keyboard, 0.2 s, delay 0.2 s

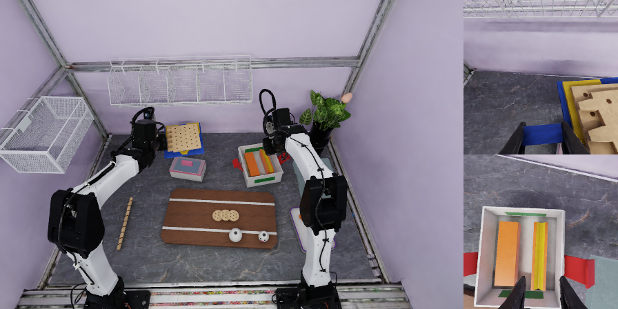R 157 730 635, -10 85 51, 97 -3 24, 35. L -301 673 653, -11 49 87, 99 4 11, 35. Camera 881, -1 77 64, 100 1 0

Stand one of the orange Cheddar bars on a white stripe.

R> a3 f12 w6 x1 L> x35
